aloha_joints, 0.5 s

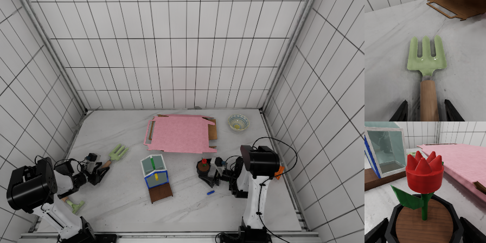R joints -3 127 24 80 -69 -22, 312 -164 34, 38 92 -14, 92 -38 0, 88. L joints 29 103 25 28 49 41, 332 344 20, 75 -43 -49, -50 -86 -1, 47. Camera -130 -64 898, 66 1 -75, 0 -100 -1
[0.502, 1.791, 0.442, 0.482, 0.855, 0.723, 0.51, -0.055, 2.212, 0.412, 1.395, -1.203, -0.392, 0.96]

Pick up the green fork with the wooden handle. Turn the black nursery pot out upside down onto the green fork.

[0.502, 1.793, 0.438, 0.484, 0.846, 0.718, 0.05, -0.054, 2.214, 0.417, 1.395, -1.203, -0.388, 0.52]
